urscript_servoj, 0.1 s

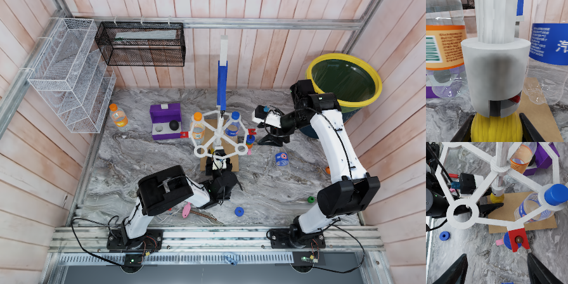R joints 9 93 99 -84 -40 -71, 296 -154 269, 7 67 -74, 99 -11 0, 61. L joints -65 119 48 56 -72 -10, 314 1 106, 99 12 -7, 12 -99 -5, 44. Camera -130 20 947, 50 -1 -86, -1 -100 1
servoj([0.1485, 1.6272, 1.7284, -1.4587, -0.7037, -1.2450]) # right
rq_move(82) # right
servoj([-1.1304, 2.0740, 0.8425, 0.9824, -1.2503, -0.1824]) # left
rq_move(132) # left

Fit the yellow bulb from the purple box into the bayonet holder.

servoj([0.1496, 1.6330, 1.7312, -1.4607, -0.7001, -1.2433]) # right
rq_move(81) # right
servoj([-1.1327, 2.0773, 0.8452, 0.9669, -1.2568, -0.1839]) # left
rq_move(152) # left
